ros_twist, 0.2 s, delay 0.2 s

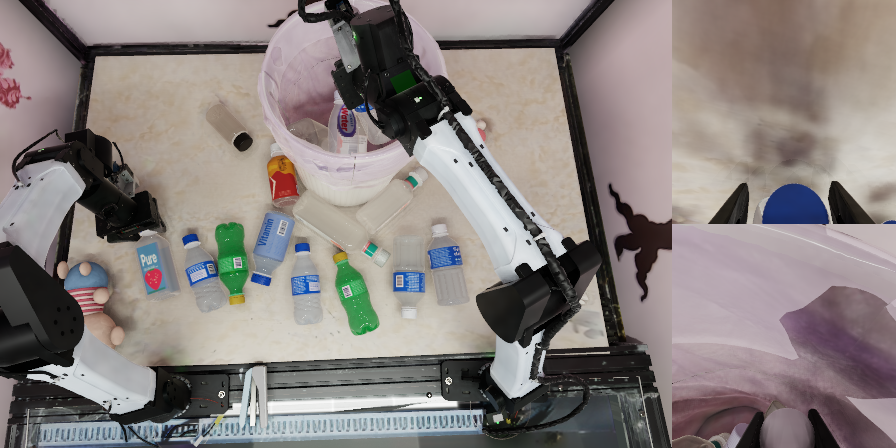R 555 -49 222, 76 23 -61, 42 -89 18, 30. L 319 374 22, -20 -7 -98, 31 -95 0, 52. Camera 155 -2 759, 22 -1 -98, -4 -100 1

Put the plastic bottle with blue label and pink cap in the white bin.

right_twist: {linear: {x: 0.000, y: 0.000, z: 0.002}, angular: {x: 0.00, y: 0.00, z: 0.00}}
right_gripper: {position: 0.000}
left_twist: {linear: {x: -0.002, y: 0.003, z: 0.000}, angular: {x: 0.00, y: 0.00, z: 0.00}}
left_gripper: {position: 0.040}
